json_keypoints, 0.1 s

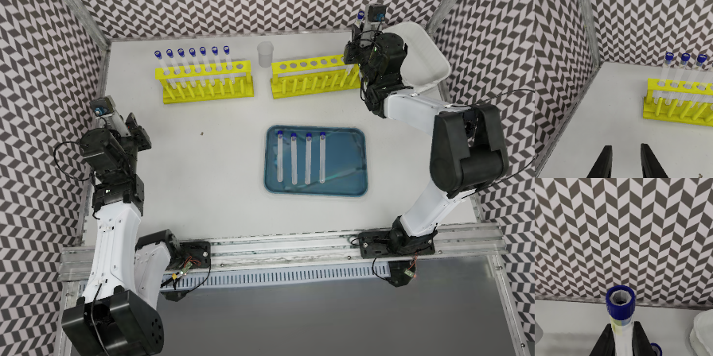R 544 -220 222, 99 8 -14, 8 -100 0, 15. L 322 377 198, 92 18 -34, 19 -98 0, 25. Camera -46 52 836, 30 -2 -95, -6 -100 0
{"right": {"points": [426.0, -229.9, 239.3, 542.8, -202.3, 221.9, 545.8, -237.5, 222.0]}, "left": {"points": [211.5, 355.8, 238.6, 326.8, 354.9, 198.2, 318.2, 399.2, 198.0]}}

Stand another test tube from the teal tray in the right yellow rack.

{"right": {"points": [425.1, -228.6, 194.6, 541.9, -208.7, 173.0, 543.6, -228.6, 173.1]}, "left": {"points": [211.6, 355.9, 238.7, 326.8, 355.0, 198.5, 318.3, 399.2, 198.3]}}
